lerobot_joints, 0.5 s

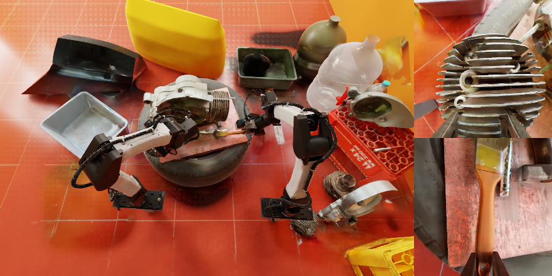R joints 13 112 70 -39 -34 -92, 343 -136 258, 0 57 -82, 95 25 17, 17. L joints -43 84 55 -67 -33 -100, 218 231 327, 31 46 -83, 82 -57 -1, 47. Camera -177 8 1176, 46 3 -89, 7 -100 0
{"right_j1.pos": 12.9, "right_j2.pos": 112.2, "right_j3.pos": 69.8, "right_j4.pos": -38.8, "right_j5.pos": -33.8, "right_j6.pos": -92.1, "right_grip.pos": 18, "left_j1.pos": -43.3, "left_j2.pos": 84.4, "left_j3.pos": 55.0, "left_j4.pos": -67.0, "left_j5.pos": -33.1, "left_j6.pos": -100.4, "left_grip.pos": 50}

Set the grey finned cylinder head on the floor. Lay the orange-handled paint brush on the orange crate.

{"right_j1.pos": 11.3, "right_j2.pos": 108.9, "right_j3.pos": 70.8, "right_j4.pos": -41.6, "right_j5.pos": -35.7, "right_j6.pos": -94.2, "right_grip.pos": 0, "left_j1.pos": -43.3, "left_j2.pos": 84.4, "left_j3.pos": 55.0, "left_j4.pos": -67.0, "left_j5.pos": -33.3, "left_j6.pos": -100.5, "left_grip.pos": 4}
